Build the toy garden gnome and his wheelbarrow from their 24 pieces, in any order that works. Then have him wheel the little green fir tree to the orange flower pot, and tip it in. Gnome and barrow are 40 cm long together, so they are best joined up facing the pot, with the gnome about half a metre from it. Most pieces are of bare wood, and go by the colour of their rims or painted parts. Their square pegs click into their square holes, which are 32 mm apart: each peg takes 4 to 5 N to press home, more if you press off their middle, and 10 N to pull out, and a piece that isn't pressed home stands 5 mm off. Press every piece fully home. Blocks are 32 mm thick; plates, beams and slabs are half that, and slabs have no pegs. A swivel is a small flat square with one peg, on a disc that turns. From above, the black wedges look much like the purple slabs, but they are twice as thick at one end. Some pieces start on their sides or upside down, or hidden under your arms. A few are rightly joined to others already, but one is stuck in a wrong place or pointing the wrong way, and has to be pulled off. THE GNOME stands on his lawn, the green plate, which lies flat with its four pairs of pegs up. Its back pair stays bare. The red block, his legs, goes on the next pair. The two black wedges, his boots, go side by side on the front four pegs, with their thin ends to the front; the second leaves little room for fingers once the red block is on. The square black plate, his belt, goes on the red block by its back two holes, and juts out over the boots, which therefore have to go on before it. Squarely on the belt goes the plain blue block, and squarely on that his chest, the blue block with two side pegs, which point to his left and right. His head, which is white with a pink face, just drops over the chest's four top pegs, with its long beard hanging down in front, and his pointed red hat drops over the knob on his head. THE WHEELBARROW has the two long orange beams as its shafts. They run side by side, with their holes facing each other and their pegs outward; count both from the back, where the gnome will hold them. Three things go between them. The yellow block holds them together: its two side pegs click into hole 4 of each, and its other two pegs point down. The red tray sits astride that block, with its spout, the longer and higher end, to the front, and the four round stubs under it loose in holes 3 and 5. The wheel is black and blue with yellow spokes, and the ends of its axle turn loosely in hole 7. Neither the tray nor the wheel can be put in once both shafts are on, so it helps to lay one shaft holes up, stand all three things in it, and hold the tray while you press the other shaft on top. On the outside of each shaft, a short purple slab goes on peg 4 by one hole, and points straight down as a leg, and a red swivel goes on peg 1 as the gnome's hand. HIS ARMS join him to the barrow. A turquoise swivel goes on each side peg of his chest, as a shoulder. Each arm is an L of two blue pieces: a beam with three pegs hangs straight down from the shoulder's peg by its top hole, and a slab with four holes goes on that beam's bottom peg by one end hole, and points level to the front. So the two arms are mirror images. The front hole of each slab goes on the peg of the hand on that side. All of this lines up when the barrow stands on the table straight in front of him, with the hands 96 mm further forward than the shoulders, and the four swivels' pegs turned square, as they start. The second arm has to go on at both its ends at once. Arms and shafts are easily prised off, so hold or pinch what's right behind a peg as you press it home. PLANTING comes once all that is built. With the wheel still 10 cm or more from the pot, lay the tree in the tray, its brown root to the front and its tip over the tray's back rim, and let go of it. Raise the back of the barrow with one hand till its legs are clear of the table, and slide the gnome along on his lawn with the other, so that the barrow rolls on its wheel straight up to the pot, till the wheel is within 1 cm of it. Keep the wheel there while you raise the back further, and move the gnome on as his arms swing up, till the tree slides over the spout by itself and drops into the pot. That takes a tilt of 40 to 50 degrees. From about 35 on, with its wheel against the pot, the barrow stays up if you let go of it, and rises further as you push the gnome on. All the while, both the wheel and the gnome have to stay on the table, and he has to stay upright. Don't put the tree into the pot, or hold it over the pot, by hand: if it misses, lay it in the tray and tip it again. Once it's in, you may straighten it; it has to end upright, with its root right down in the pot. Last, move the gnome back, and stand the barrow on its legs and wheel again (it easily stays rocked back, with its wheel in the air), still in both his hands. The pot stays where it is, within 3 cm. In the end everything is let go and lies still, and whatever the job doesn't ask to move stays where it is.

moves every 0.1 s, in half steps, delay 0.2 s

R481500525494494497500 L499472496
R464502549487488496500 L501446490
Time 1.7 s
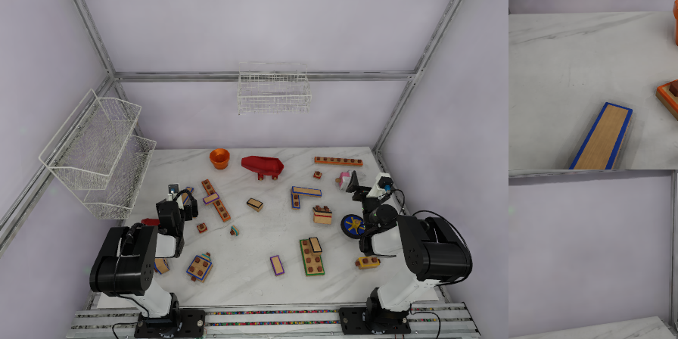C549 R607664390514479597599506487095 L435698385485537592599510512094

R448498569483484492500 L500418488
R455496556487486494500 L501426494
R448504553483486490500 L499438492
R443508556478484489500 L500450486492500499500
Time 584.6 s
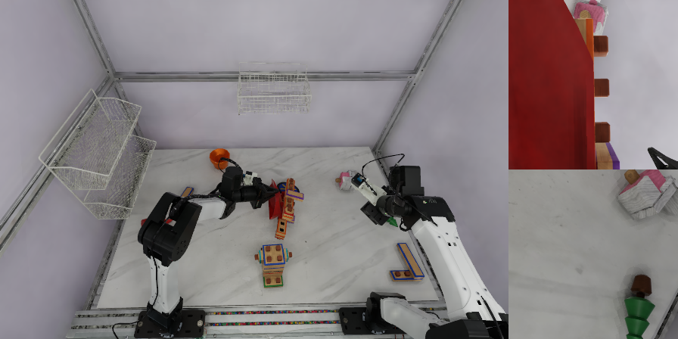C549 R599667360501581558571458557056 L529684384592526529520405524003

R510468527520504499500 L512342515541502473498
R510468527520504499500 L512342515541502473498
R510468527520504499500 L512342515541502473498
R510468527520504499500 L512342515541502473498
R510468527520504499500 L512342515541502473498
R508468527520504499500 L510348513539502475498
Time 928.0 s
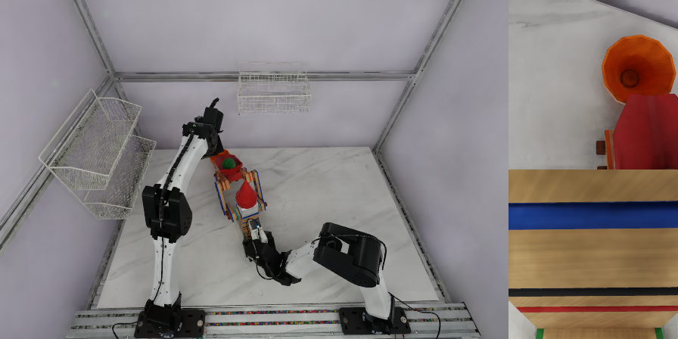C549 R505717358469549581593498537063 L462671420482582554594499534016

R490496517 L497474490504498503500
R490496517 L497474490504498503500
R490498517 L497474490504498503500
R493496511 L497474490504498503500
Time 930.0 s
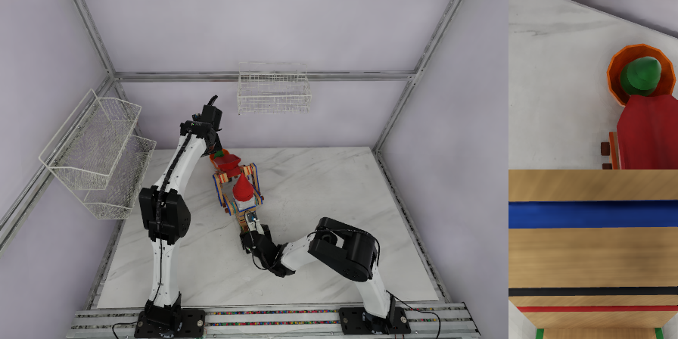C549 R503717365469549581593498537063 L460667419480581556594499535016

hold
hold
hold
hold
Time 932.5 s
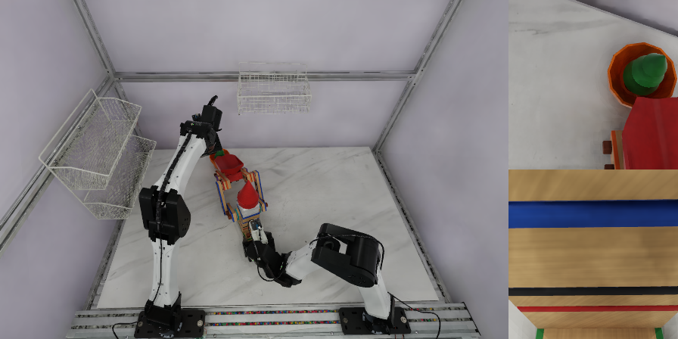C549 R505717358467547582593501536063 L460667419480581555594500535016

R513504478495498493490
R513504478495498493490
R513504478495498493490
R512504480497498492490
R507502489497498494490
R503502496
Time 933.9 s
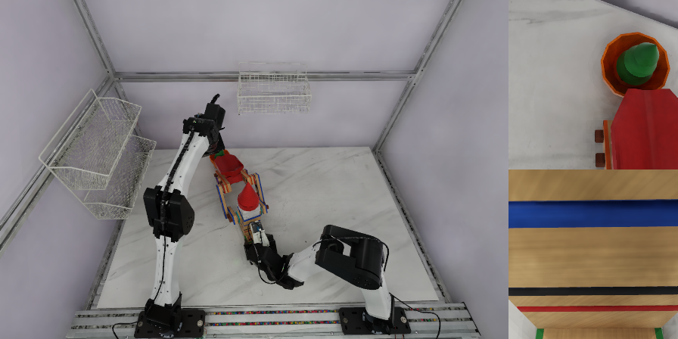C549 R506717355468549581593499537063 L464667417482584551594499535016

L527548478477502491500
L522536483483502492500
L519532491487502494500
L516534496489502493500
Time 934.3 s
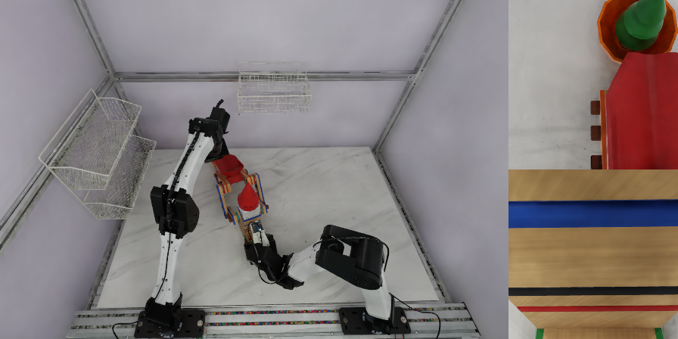C549 R506717355468549581593499537063 L467673414484590541594500535016

L514536500491500493500
L512540502491500495500
L510544503491500495500
L509544505491500495500
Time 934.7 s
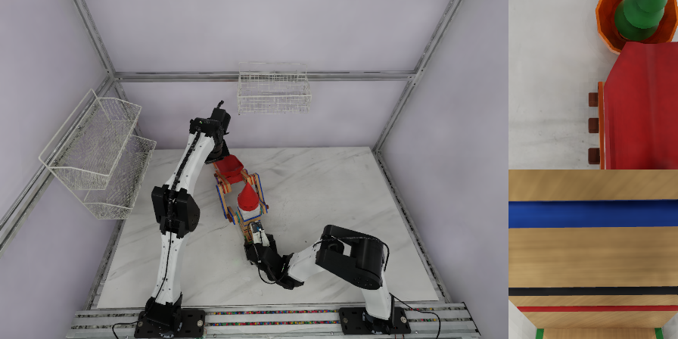C549 R506717355468549581593499537063 L468674413485591539593500536016

L509538505491500495500
L511528507495502495500
L511524507496502497500
L511522507
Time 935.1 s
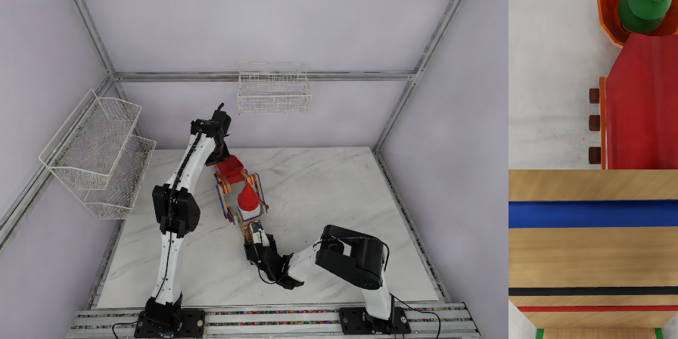C549 R506717355468549581593499537063 L468677413485592537593500536016

L511520507
L509520507
L507520505
L507520505
L507520505
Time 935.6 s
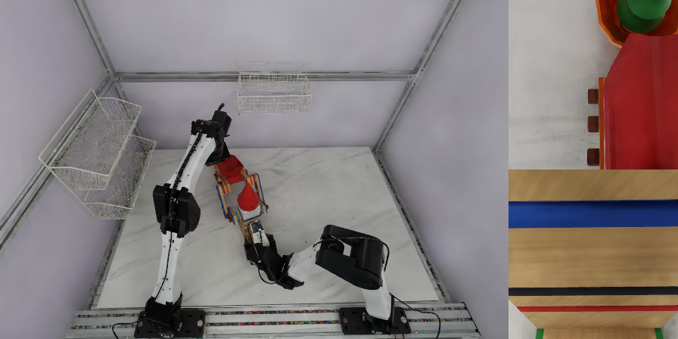C549 R506717355468549581593499537063 L468677413486592537593500536016

L509520505
L509518505
L509518505
L507520505
L507520505
L509518505
L509518505
L509520505
L507520505
L507520505
L507518505
L509518505
L509518505
L509520505
L507518505
L507518505
L513520506496502497500
L519520508497504494500
L513532510495502495500
L508540513495502495500
L504546516496502497500
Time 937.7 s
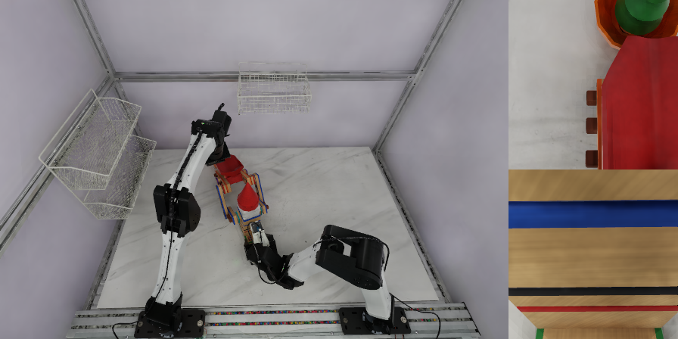C549 R507717355468549581593499537063 L468677413486592537593500536016

L504550516496502497500
L506542513
L506538515
L504534516
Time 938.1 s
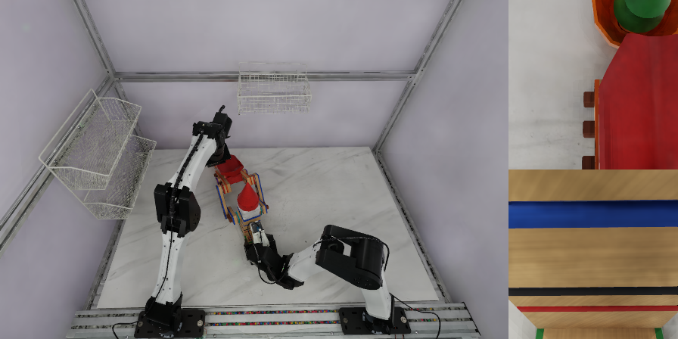C549 R507717355468549581593499537063 L469681414486592536593500536016

L502532516
L502536516
L502532512
L501528510
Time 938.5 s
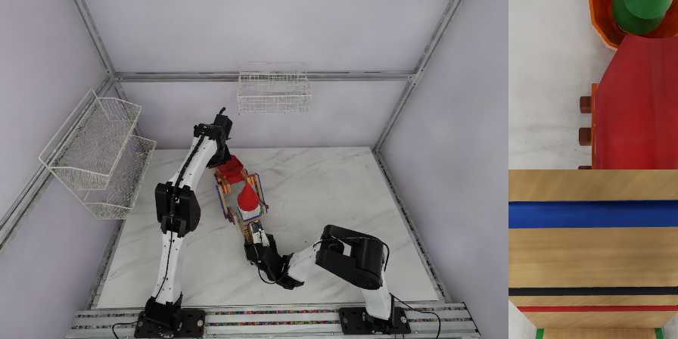C549 R507717355468549581593499537063 L469683415486592537593499536016

L503528508496502497500
L503526508496502497500
L503526506494502497500
L503526506496502497500
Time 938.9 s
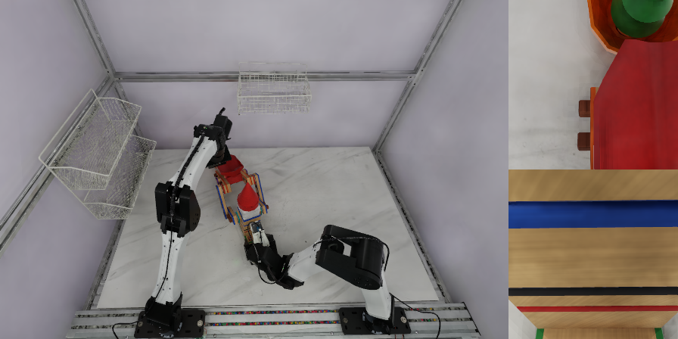C549 R507717355468549581593499537063 L469684416487592538593499536016

L503526506496502497500
L501524506496502497500
L501522506496502497500
L503522506496502497500
L503520506
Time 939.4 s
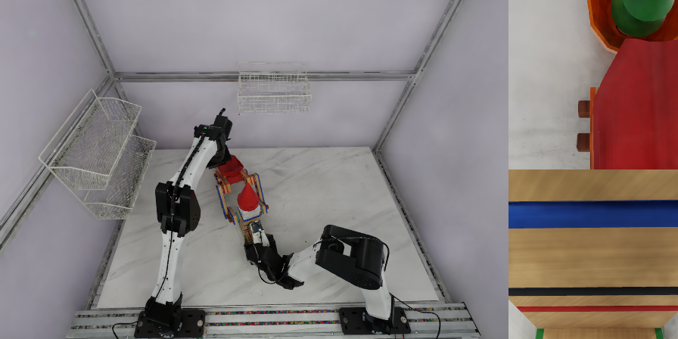C549 R507717355468549581593499537063 L469684416487592537593499536016

L503522506
L503522506496502497500
L503520506
L503522506
L503522506
L503520506
L503520506
L503522506
L503522506
L503520506
L503520506
L503520506
L503520506
L503522506
L501518506
L502510504
L502502504
hold
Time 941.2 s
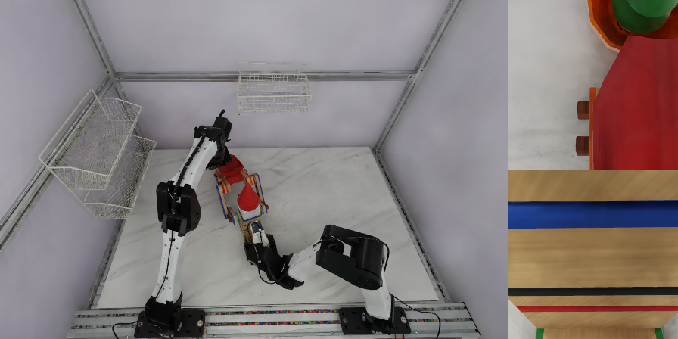C549 R507717355468549581593499537063 L469687416488593535593499536016

hold
hold
hold
L500504500
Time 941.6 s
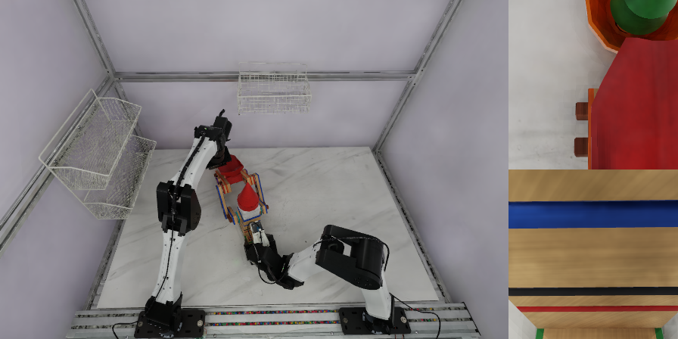C549 R507717355468549581593499537063 L469686416488593536593498536016

L500504500
hold
hold
hold
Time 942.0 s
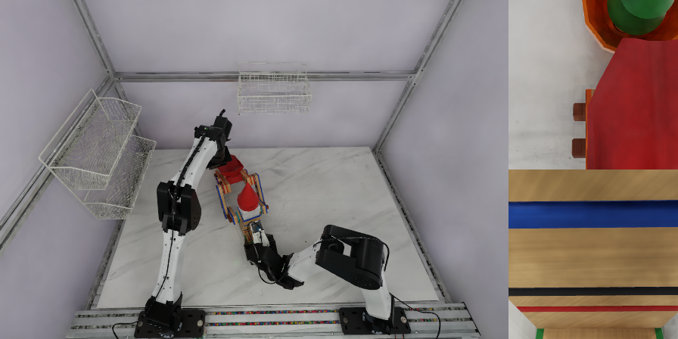C549 R507717355468549581593499537063 L469687417489593536594498535016

L500500498498500500484
L498500498500500500484
hold
hold
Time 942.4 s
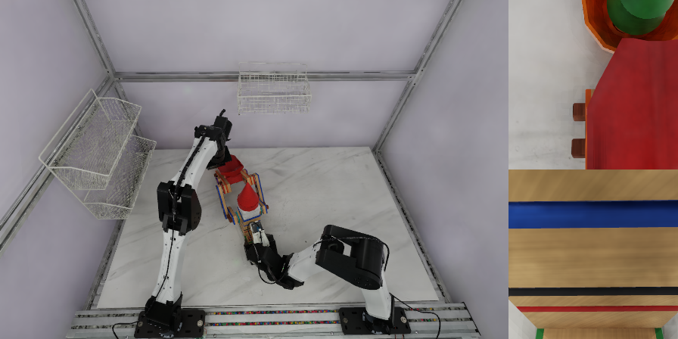C549 R507717355468549581593499537063 L469687417488593536594498535003

hold
hold
hold
hold
hold
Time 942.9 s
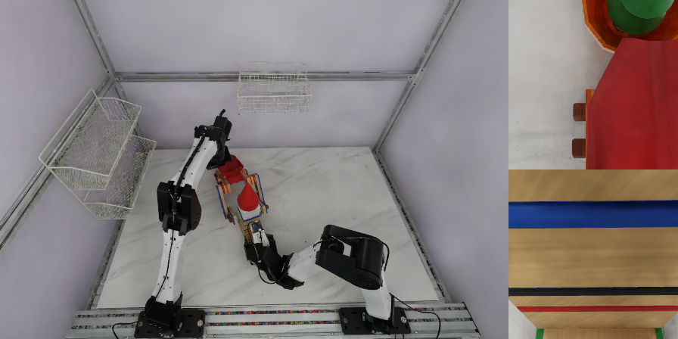C549 R507717355468549581593499537063 L469687417489593536594498535003

hold
hold
R501500494 L505500493496500501498
R504500487 L508500487
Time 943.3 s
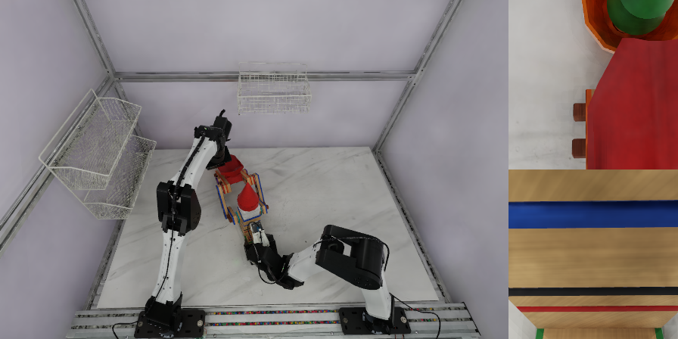C549 R507717355468549581593499537063 L469687417489593536594498535003

R507500479 L512502480500500502498
R512500470 L513504474504500503498
R514500464 L513504472511500505498
R515500462 L513502474513500506498
R515500464 L513502474513500508498
R516500468 L515502474513500508498
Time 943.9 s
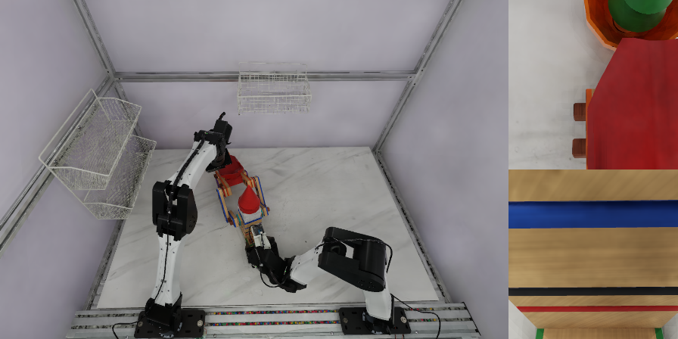C549 R508717352467550580592499538063 L469687415488590541594497535003

R516500470 L513502474513498508498
R517500472 L513502474513498506498
R515500472 L513504474513498506498
R515500474 L515504474513500506498
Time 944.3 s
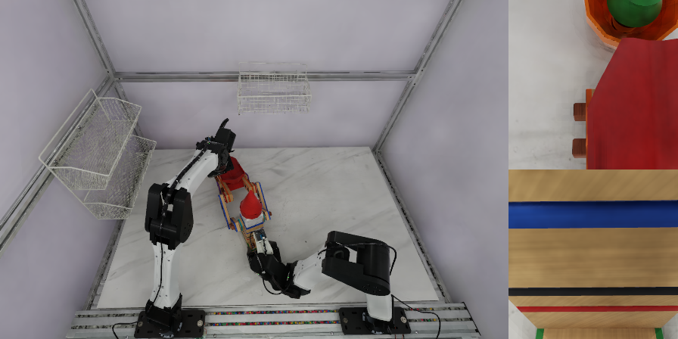C549 R509717347467550580592499539063 L471688411484585550594498534003

R513500474 L515504474513500506498
R513500476 L515504474513500506498
R513500478 L515504474511500507498
R511500478 L515504474511500507498
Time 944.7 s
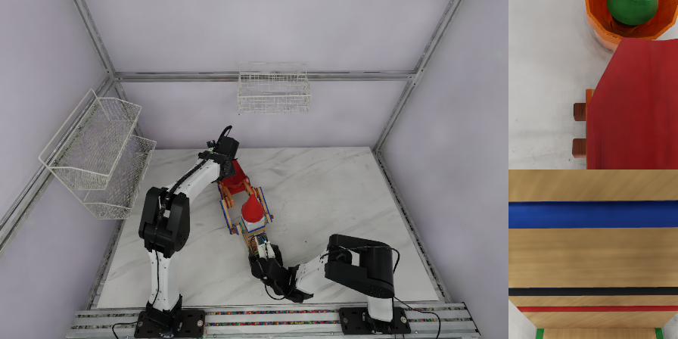C549 R511717345467550580592499539063 L472689409481580556594498535003

R512500480 L515504472511500507498
R510500483 L515506472513500506498
R510500485 L515506472513500506498
R508500487 L513506474513500506498
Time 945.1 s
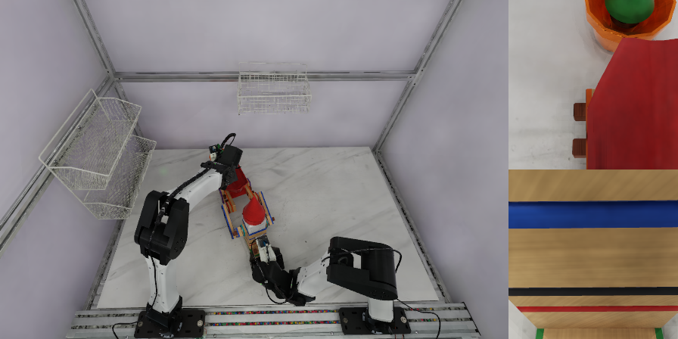C549 R512717342467549581592499538063 L473690405478574564594498535003

R509500489 L513506474511500507498
R507500489 L513506474511500507498
R507500491 L511504478507500505498
R507500495 L511504478507500505498
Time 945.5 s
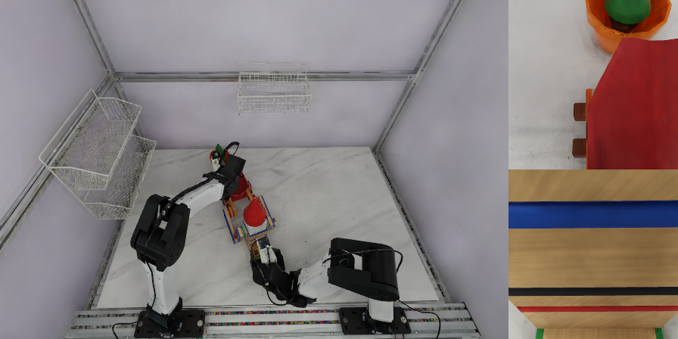C549 R512717342467549581592499538063 L474691403475568569594498535003

R508500497500504500490 L511504478507500505498
R508500499 L509506477505500505498
R508500499 L510504481507500505498
R506500501 L510502483507502505498
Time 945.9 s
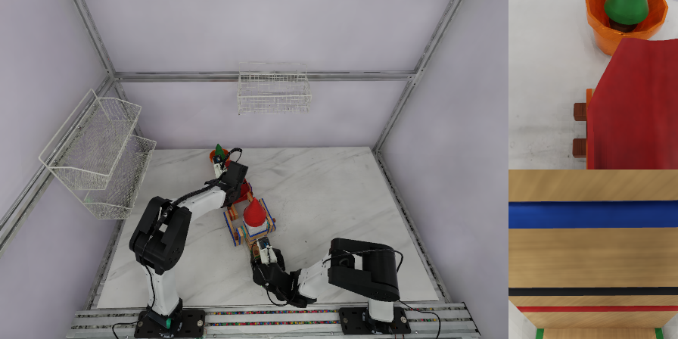C549 R512717341467549581592499538063 L475692401473562573594499535003

R506500501 L508502485503502506498
R506500501 L505500489
R506500501 L505500491
R506500501 L505500491
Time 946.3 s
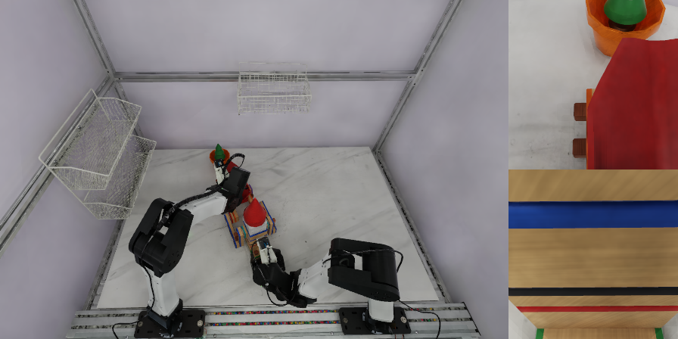C549 R512717341467549581592499538063 L476693400472559576594499535003

R506500499 L505500491
R506500501 L503498492
R506500501 L503500492
R506500501 L503500492
R506500501 L503500492
R506500501 L503500492
R506500501 L503500494
R506500501 L503500494
R506502501 L501500494
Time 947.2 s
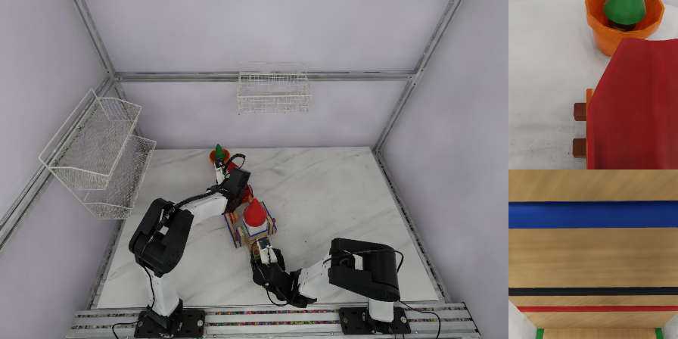C549 R512717341467550580592499538063 L476693399472558576594500535003

R506502501 L501498494
R504502501 L501498494
R504502501 L501498494
R504502501 L501498494
R504502501 L501498496
R504502501 L501498496
R504502501 L501498496
R504502501 L501498496
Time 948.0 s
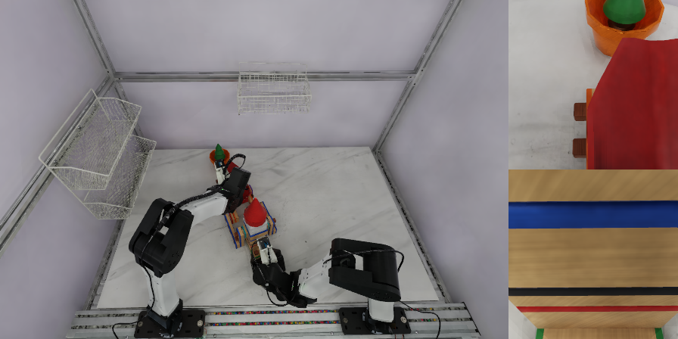C549 R512717341468550581593499538063 L476693399472558576594500535003

R504502501 L501498496
R504502501 L502498498
R504502503
R504500503
R502502502
R502502502502502498521 L502498498500500500514
R502500502502502498521 L502498498500500500514
R502500504502502498519 L500498500502500500511
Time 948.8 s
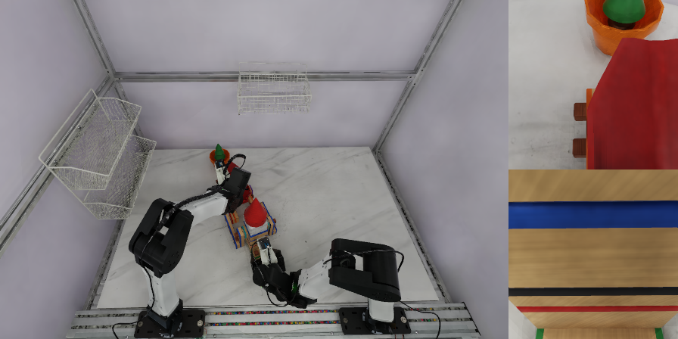C549 R512717341468550581593499537064 L476693399472559576594500535004

L499492510506498497500
R498504498499494494500 L500492512508498497500
R498506498499494494500 L500492512508498497500
R498506498499494494500 L500492512508498497500
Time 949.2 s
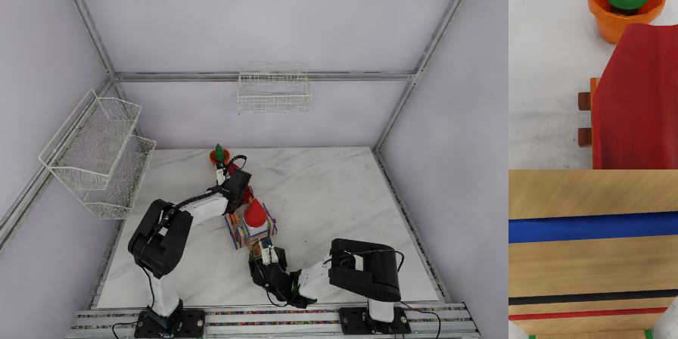C549 R513716342470548582594501534083 L476694397472561574594503534016

R496506497499494494500 L502490512508498497500
R496506497499492492500 L500492512508498497500
R498506498501492492500 L500490512508498497500
R498506498501492492500 L500490512508498497500
R497492492499492494500 L496478519508496497500
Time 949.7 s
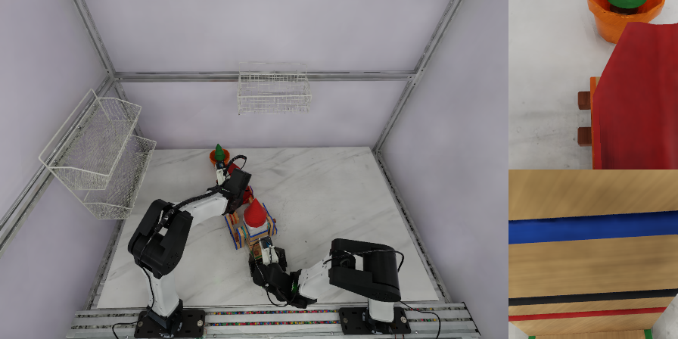C549 R513716342470548582594502534083 L476694397472561574594503533016

R496478486499490494500 L491464523510496497500
R503440473499490492500 L488430530510496497500
R509412463498490488500 L488396534513496494500
R517410458497486480500 L484392534517496490500
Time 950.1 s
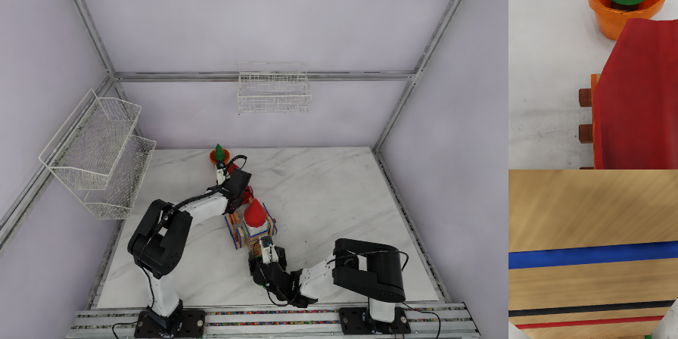C549 R513713342468547582594504534083 L476694396472563573594504533016

R523424463498484472500 L483408526520498485500
R524446471497482464500 L482438516516500486500
R535462477497480458500 L474458503519504477500
R542466484496476454500 L464468488522506467500
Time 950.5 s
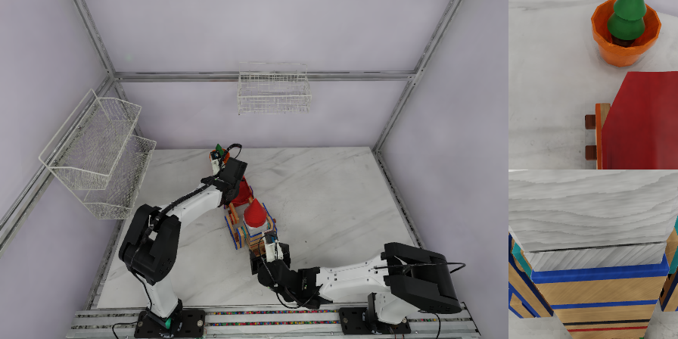C549 R514694337464545582593507537083 L474682398474562574594500534016

R557470501494478452500 L461466481529508462500
R563476516490478451500 L472452489539510457500
R553488519488482457500 L493448507540510463500
R549496524485486464500 L499448508538510467500
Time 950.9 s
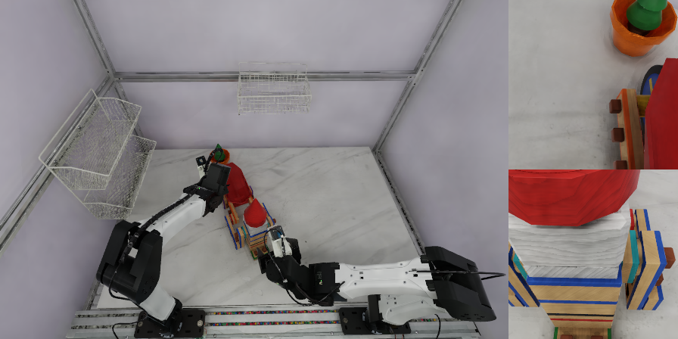C549 R521685336466549580591497540083 L466682390482564575594488533016

R546500530480490470500 L499448508538510469500
R550494540479494475500 L492450497540510467500
R532494526483492480500 L495448509537506473500
R529492522482494486500 L499444508539508475500
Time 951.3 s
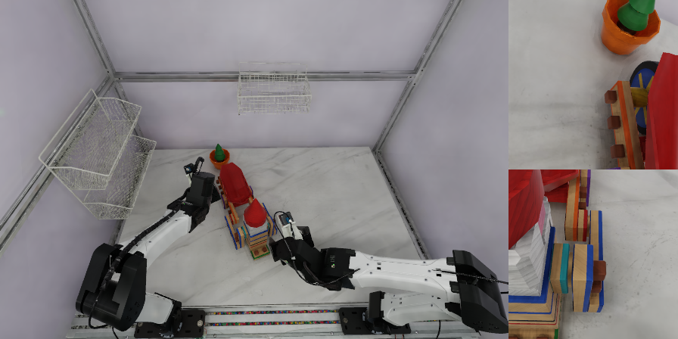C549 R531681344475557579592490537083 L463682384494559580592472527016

R534492528479498491500 L501446504541510475500
R544484543477504495500 L492452487541510473500
R530486530483500496500 L496446501538508479500
R527486523482498498500 L500438500542510479500
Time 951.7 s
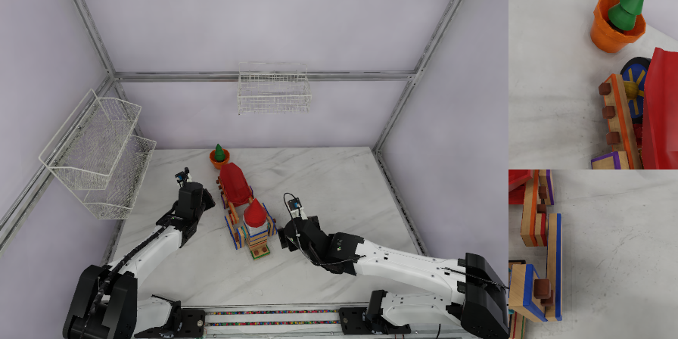C549 R539679351483562576595490530083 L461682379503553584590461521016

R533486524480500501500 L499442492544512478500
R543478533480506505500 L495450476544512478500
R553474536481510509500 L499444494540510483500
R552476528481510510500 L506436515535506487500
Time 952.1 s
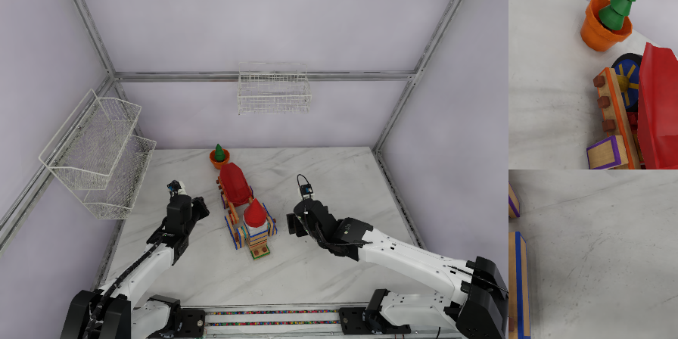C549 R547676359489566574598495519083 L459682373511546588587452514016

R549478522481508512500 L508436527529504490500
R551474518482510514500 L503444526525500493500
R552472515482510516500 L499448524524500495500
R548474512484510516500 L497450525524498495500
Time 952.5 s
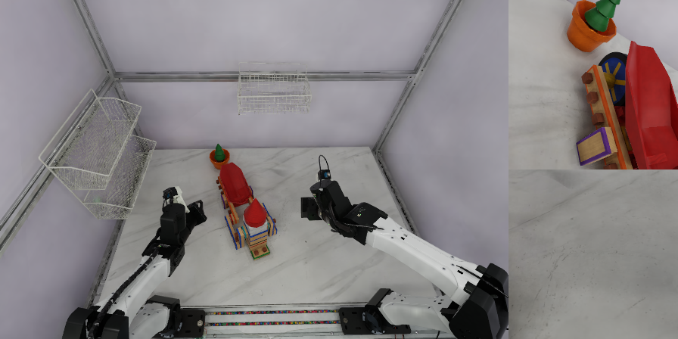C549 R559671366495569572600502505083 L459681370516540590584447508016

R551474506486510518500 L497450523524498495500
R554474499486512520500 L497452523524498497500
R550476498486510518500 L497454523522498497500
R552472493488512520500 L497454523522498497500
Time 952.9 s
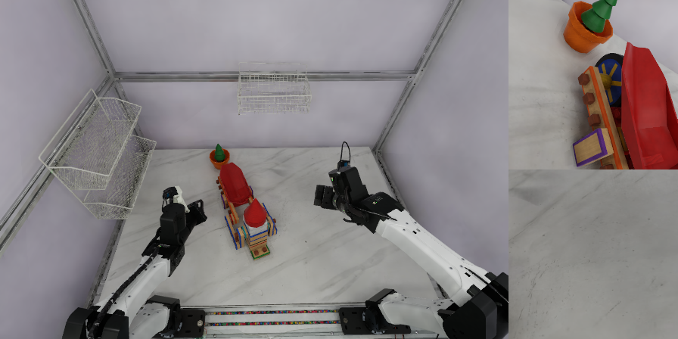C549 R570667370500572570599511489083 L460681370517539591584446507016

R553474489489512522500 L497456523522498497500
R549480486488510520500 L497454523522498497500
R548480480491512521500 L497456521522498497500
R543484476493510521500 L497456521520498497500
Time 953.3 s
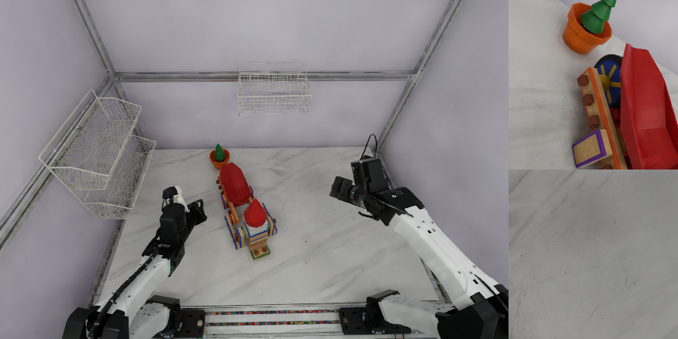C549 R583663371504574568594519473083 L460680370517538591584446507016

R541486475493510521500 L497456521520498497500
R531494476494506519500 L497456521520498497500
R517502478494500517500 L497456521520498497500
R508508481496498515500 L497456521520498497500
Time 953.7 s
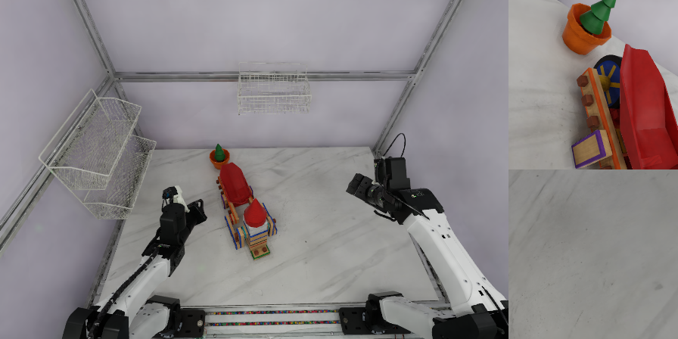C549 R594660368508575566587527459083 L460680370517538591584446507016

R504516481495496511500 L497458521520498497500
R500522484493494509500 L498462518518498498500
R498520488493492509500 L500468516516500498500
R495516491493490507500 L500472512512500498500
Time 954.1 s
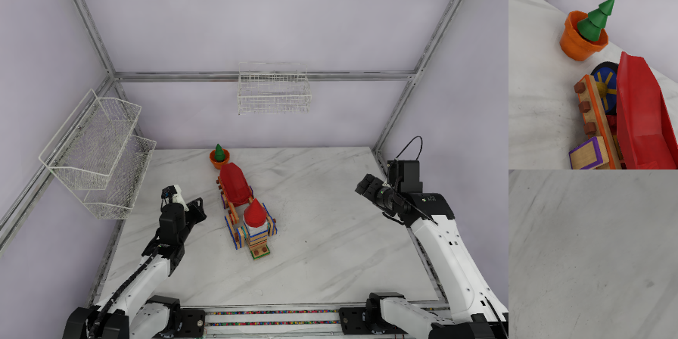C549 R599660365508574566582533453083 L459679371517535592584446506016

R493516491495490507500 L500474512512500498500
R493520489495490507500 L499476510510500499500
R495522489495492507500 L501476510510500499500
R491516493497490506500 L501478510510500499500
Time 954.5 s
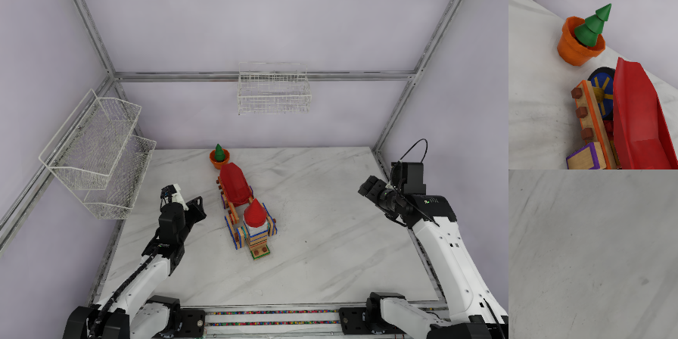C549 R601661364508575565580534450083 L459678372517534593584445505016

R486510498497488504500 L501478510510500499500
R484506502499486504500 L501478510510500499500
R484504502498486502500 L501478510510500499500
R484504502498486502500 L501478510510500499500
